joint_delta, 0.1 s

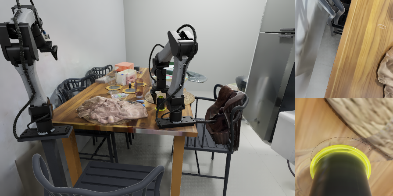R joints 10 77 43 -58 0 0, 189 -278 55, -3 -1 -100, 17 -99 0, 78. L joints 12 76 98 -85 6 10, 271 347 314, 46 -1 -89, 0 -100 2, 93. Camera -727 -57 451, 92 -14 -37, -15 -99 0

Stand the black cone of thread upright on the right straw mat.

R497507495518498497495
